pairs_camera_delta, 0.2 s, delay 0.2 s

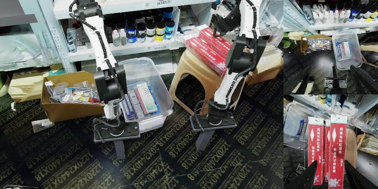R 366 -290 1050, -20 29 94, 81 -49 32, 66. L -194 -224 963, -8 15 99, 99 -11 9, 94. Camera 1250, 0 -60 -80

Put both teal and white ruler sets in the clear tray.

R: position x=-51 y=+32 z=-24 rotation rx=-3.4 ry=+1.1 rz=+2.2 grip=+14 | L: position x=+0 y=+0 z=+0
